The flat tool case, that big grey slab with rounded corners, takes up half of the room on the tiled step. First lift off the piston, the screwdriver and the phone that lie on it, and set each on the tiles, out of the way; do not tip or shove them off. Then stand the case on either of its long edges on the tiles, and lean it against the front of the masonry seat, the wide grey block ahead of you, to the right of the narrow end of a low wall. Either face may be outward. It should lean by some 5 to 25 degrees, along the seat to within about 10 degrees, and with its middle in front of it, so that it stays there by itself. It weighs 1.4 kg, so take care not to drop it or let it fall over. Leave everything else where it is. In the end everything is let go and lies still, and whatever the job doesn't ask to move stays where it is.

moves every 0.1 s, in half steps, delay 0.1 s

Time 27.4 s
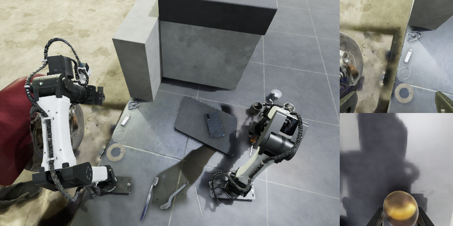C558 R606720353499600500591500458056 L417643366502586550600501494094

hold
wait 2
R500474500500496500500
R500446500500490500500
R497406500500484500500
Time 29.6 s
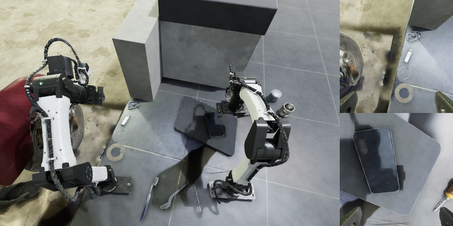C558 R563690368500600503600500502093 L417643366502586550600501494094

R448560519494494501500
R461566518496496502500
R470566517497498500500
R477570508494498501500
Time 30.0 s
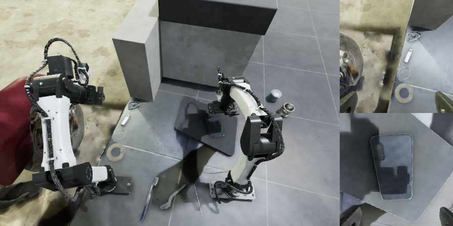C558 R557694371500600502600500506093 L417643366502586550600501494094

R482568504494498501500
R487564500494498501500
R490560500494496501500
R488556499494496501500
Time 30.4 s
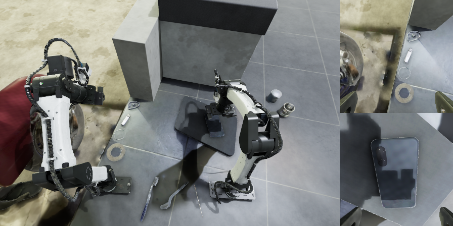C558 R556699372500600503600500507093 L417643366502586550600501494094

R488556499494496501500
R488556499493494500500
R488556496493494500500
R488550496493494500500
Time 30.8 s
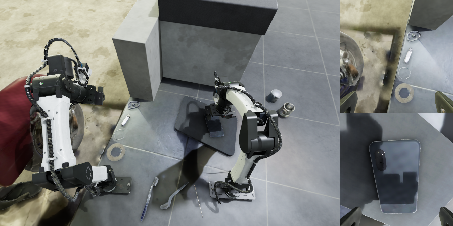C558 R556702372500600503600500507093 L417643366502586550600501494094

R490544493493494500500
R491540496493494500500
R490538493492494501500
R492538491492496501500
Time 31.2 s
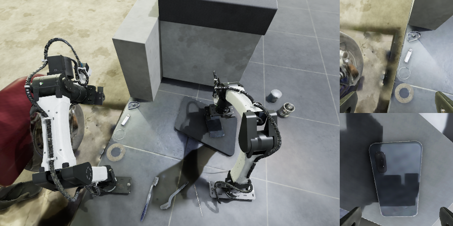C558 R556702372500600503600500508093 L417643366502586550600501494094

R492538491492496501500
R492532491493496500500
R491520496
R494506501
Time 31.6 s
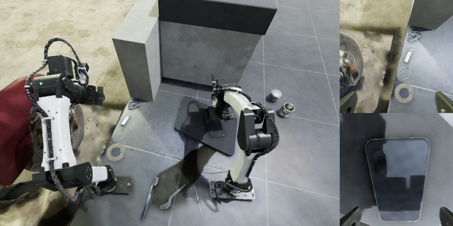C558 R555707371500600499600500510093 L417643366502586550600501494094

hold
hold
hold
hold
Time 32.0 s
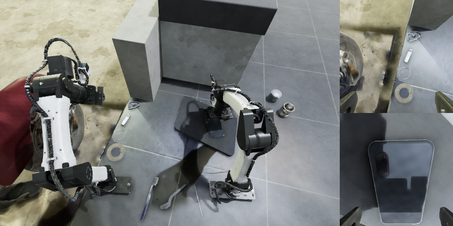C558 R555707372500600500599500510093 L417643366502586550600501494094

R501514498
R501528498499498502500
R500538500
R500542503
R500536507
